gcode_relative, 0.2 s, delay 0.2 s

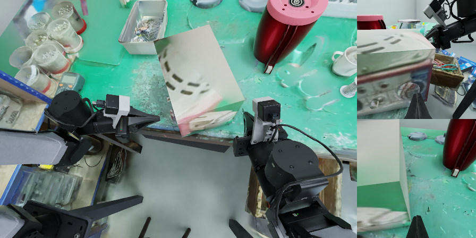R 369 -148 102, 88 29 -38, 32 -95 1, 0. L 320 77 113, 29 -95 -12, -96 -29 1, 0. Camera 193 -56 517, 32 17 -93, 21 -97 -10

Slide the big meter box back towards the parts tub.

T1 G91 G1 X-7.4 Y18.4 Z-2.7 A-0.2 B-0.4 C-7.0 S0.0
T2 G91 G1 X6.9 Y-10.3 Z-0.1 A-1.0 B0.1 C-5.5 S0.0
